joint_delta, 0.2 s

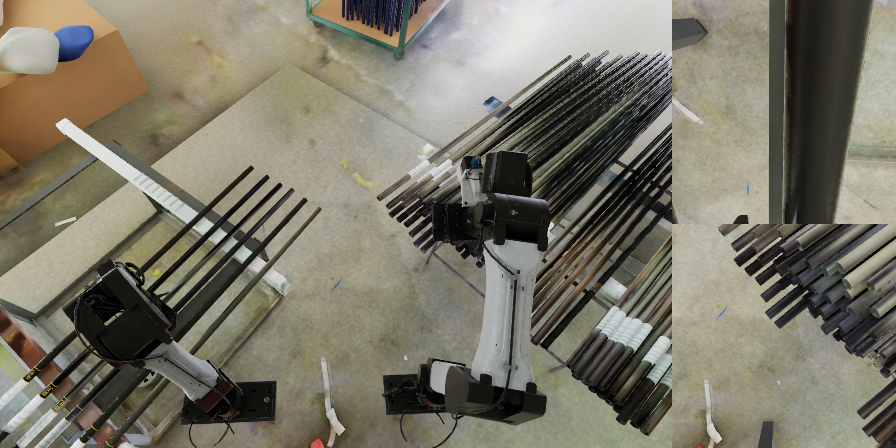R joints -12 76 97 -83 -5 -11, 274 -274 322, 48 -1 -87, -1 -100 1, 95. L joints 44 106 55 -44 1 -98, 198 418 -9, -5 -7 -100, 62 78 -8, 34. Camera -100 -19 978, 50 -1 -86, -4 -100 -1

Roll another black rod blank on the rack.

L507581600381510511502
